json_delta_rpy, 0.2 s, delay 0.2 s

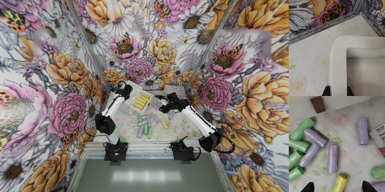R 285 -122 240, 38 40 -83, 68 -73 -4, 62. L 388 309 263, 44 59 -68, 86 -50 12, 17. Camera -128 55 901, 65 -1 -76, -1 -100 1

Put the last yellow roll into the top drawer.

{"right": {"position": {"x": -28.2, "y": -16.5, "z": -46.3}, "rotation": {"roll": -0.5, "pitch": 0.0, "yaw": -5.8}, "grip": 0.67}, "left": {"grip": 0.03}}
